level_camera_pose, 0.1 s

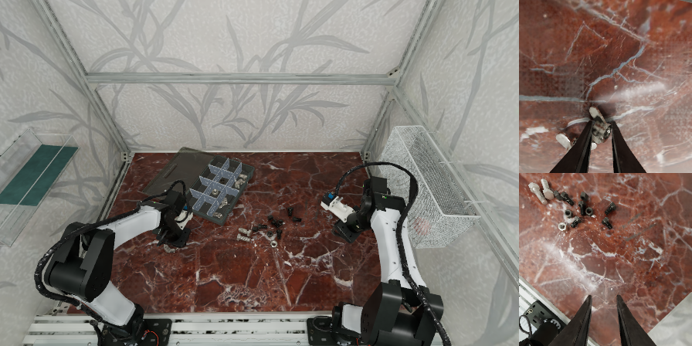R 247 734 377, -27 93 27, 72 1 70, 31. L -288 873 392, 4 100 8, 96 -2 -27, 23. Camera 888, 0 77 64, 100 0 0
R562683344473593527572501570031 L428718348504600508596498473023

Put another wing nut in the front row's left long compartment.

R562683344473593527572500570031 L429703345512599501596488473000
